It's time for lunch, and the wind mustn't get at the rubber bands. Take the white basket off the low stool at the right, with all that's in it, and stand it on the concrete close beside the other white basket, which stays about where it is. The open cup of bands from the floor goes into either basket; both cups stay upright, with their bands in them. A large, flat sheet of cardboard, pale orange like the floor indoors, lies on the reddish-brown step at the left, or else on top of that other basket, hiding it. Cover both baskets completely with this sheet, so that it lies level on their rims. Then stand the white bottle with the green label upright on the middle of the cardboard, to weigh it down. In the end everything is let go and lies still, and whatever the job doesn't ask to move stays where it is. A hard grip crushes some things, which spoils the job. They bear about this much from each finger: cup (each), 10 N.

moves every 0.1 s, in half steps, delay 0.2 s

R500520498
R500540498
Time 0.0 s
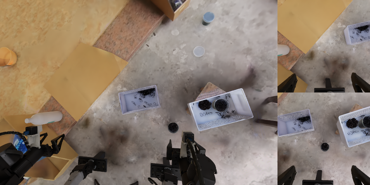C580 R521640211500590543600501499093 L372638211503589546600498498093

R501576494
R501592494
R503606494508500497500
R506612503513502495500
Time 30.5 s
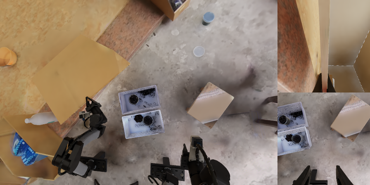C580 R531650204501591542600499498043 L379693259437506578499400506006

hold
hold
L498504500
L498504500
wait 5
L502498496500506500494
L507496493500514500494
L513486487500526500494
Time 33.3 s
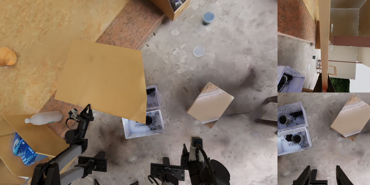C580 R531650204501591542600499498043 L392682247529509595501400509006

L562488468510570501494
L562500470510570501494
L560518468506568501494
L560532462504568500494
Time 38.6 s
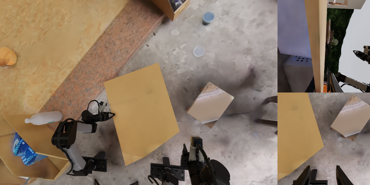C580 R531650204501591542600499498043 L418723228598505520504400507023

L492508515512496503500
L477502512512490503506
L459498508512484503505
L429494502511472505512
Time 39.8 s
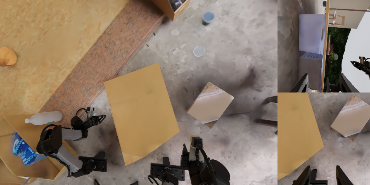C580 R531650204501591542600499498043 L396722224588509546505401509054

L432454495492484533500
L414432491487480543507
L401418483483478548507
L386410476476476556507
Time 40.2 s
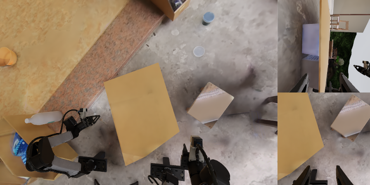C580 R531650204501591542600499498043 L387715225583519552516402510055

L376408471471474559500
L373412464467474561505
L374414458463472560500
L372418456461472562505
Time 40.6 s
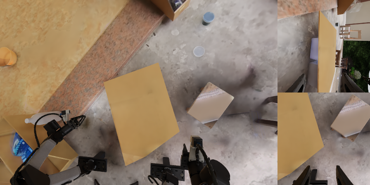C580 R531650204501591542600499498043 L369698226566541562539410518063

L370416454461470562500
L366418453463470564505
L362416451465470565500
L360418451465468567506
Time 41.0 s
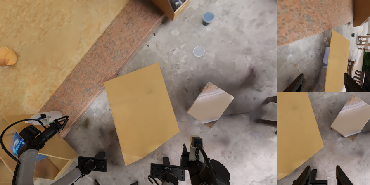C580 R531650204501591542600499498043 L349683225542565564559427536069

L359418450467468567500
L357418450466468569505
L353418450468466569500
L355430450469466565505
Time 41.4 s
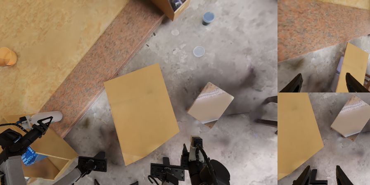C580 R531650204501591542600499498043 L330671223511581558570452553075

L357442450467466561500
L368464454470470555500
L378474457472472551500
L403504465480480540500
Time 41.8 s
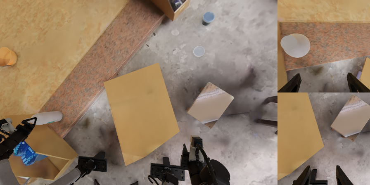C580 R531650204501591542600499498043 L312661221480585549571478567080

L420522477486486533500
L439518483493490525500
L451514485494492519500
L457494485496494520500
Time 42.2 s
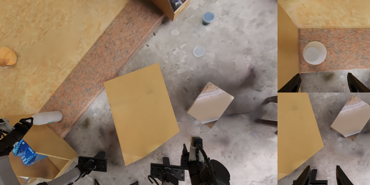C580 R531650204501591542600499498043 L302665219467586540568492573080

L462482484498496518500
L468482480496496516500
L470482481496496516500
L472482479497496514500
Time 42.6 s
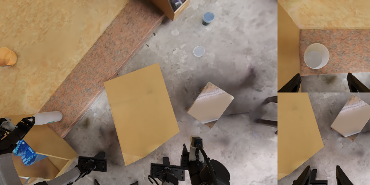C580 R531650204501591542600499498043 L300668219465585539567494574080

L472484479497494514500
L478484482497496512500
L485486488497498510500
L495486493
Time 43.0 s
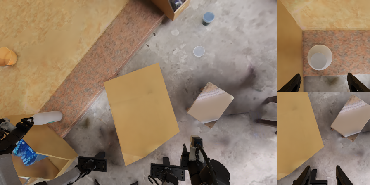C580 R531650204501591542600499498043 L298668218462584538567497574080

L498488498
L500488498
L502488500
L502490500
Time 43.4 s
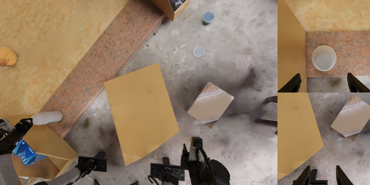C580 R531650204501591542600499498043 L296667217459584536567500575080

L502490500
L502494500
hold
hold
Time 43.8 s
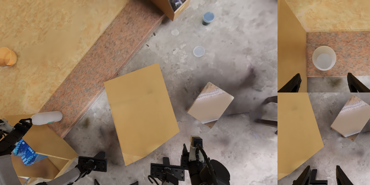C580 R531650204501591542600499498043 L296666217459583536567500575080

hold
L495518506
L491534511
L486556517
L483576522
L481578524498498496496
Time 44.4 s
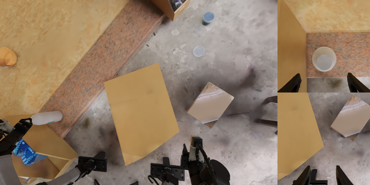C580 R531650204501591542600499498043 L296667217458583537567500575080

L481578524
L486560521
L490548517
L495536513
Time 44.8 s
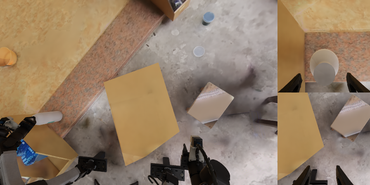C580 R531650204501591542600499498043 L294675219458583537567500575077

L499534510
L501536506499498494500
L501536506497498494500
L504534504497500494460
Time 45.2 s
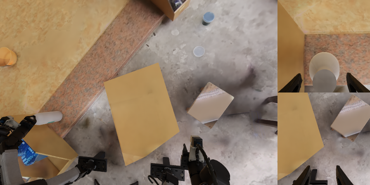C580 R531650204501591542600499498043 L292676220457582538566500575077

L506528505497500494460
L504524502497500494460
L504522500497498494460
L504522500497498494460
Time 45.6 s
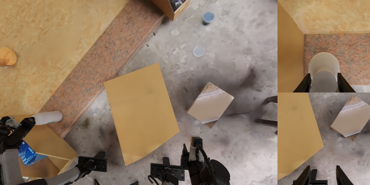C580 R531650204501591542600499498043 L292677221457582538566500575046

L504522500497498494460
L502522500497498494490
L502522498497498494490
L502522498497498494490
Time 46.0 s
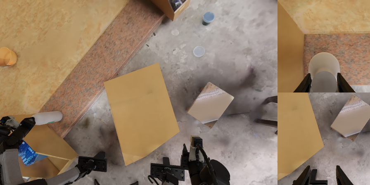C580 R531650204501591542600499498043 L292677221457582538566500575045

L502522498497498494490
L484450514511498509490
L467378531523498525490
L490330537529506531490
L514282542534512538490
L562284545536526538490
L603288551540536541490
L635298553544544541490
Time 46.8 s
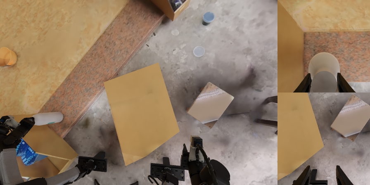C580 R531650204501591542600499498043 L295675221460584536567500574045

L652322549542550537490
L654350545539550530490
L648368542537548526490
L647372540538546524490
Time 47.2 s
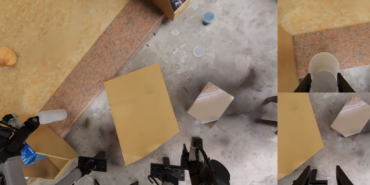C580 R531650204501591542600499498043 L317663225465581547580499560045

L647368540542546523490
L646360542546544521490
L648358542548544519490
L649362540549540515490
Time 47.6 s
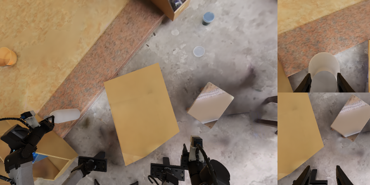C580 R531650204501591542600499498043 L343663228479582553592499539045

L649368538549538511490
L649372536548536505490
L647374534548534501490
L647370534548532499490
